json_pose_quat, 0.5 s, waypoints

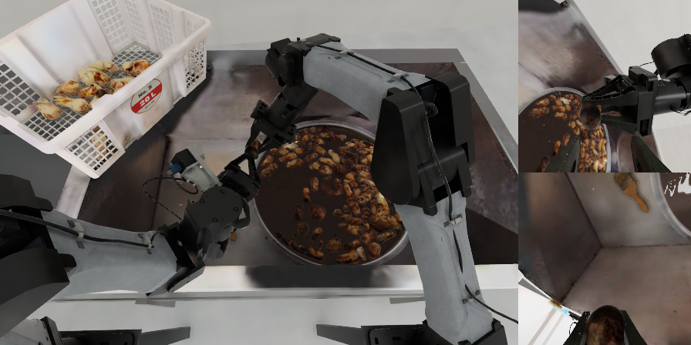R 398 -6 31, -25 54 -81, -38 -82 -43, 26. L 326 19 82, 93 -27 -25, 7 -54 84, 47. Camera 56 -4 552, 47 -2 -88, -2 -100 1
{"right": {"position": [0.398, -0.006, 0.031], "rotation": [0.258, -0.938, 0.154, 0.173], "gripper": 0.026}, "left": {"position": [0.326, 0.019, 0.082], "rotation": [0.375, 0.733, 0.295, 0.484], "gripper": 0.047}}

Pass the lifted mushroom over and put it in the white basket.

{"right": {"position": [0.400, -0.002, 0.058], "rotation": [0.276, -0.935, 0.152, 0.163], "gripper": 0.025}, "left": {"position": [0.324, 0.017, 0.082], "rotation": [0.377, 0.737, 0.287, 0.482], "gripper": 0.048}}
